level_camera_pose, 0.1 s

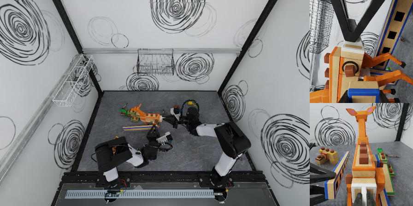R 68 716 457, -98 9 16, 16 -1 99, 5. L 7 748 402, 11 5 99, 29 95 -8, 32. Camera 886, 0 77 64, 100 -1 0
R517679364402509516516499599005 L502687351511505599529595492032

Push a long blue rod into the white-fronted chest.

R517680363401510513513500599000 L502683350513501599535594495018
